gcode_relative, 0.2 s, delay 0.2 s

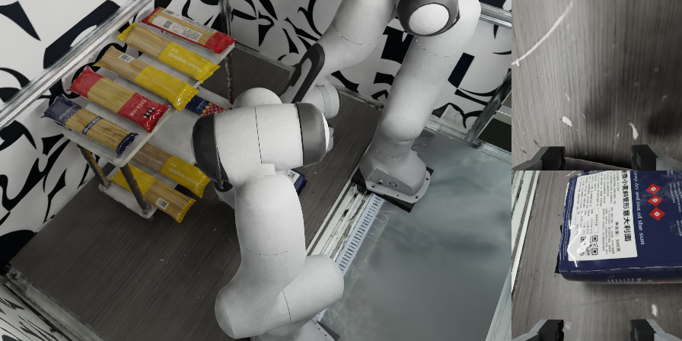R 227 -170 90, -21 32 -92, 98 6 -20, 45. L 216 49 37, -19 -29 -94, 97 6 -22, 45. Camera -109 516 1177, 32 -43 -84, -82 -57 -2

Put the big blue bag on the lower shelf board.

T1 G91 G1 X-0.5 Y6.6 Z-9.9 A0.0 B0.0 C0.0 S45.2
T2 G91 G1 X0.2 Y-2.7 Z0.8
